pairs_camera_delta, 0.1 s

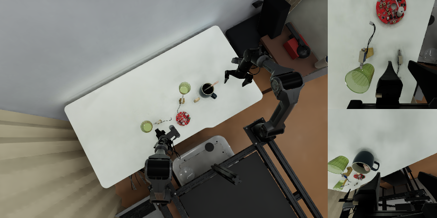R 408 -153 1141, -8 50 86, 98 19 -2, 99. L 8 165 1173, 9 -8 99, 59 80 1, 43. Camera 1258, 0 -15 -99

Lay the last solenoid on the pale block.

R: position x=+0 y=+0 z=+0 grip=+1 | L: position x=+3 y=+10 z=+7 rotation rx=-1.5 ry=+3.0 rz=-3.6 grip=+1
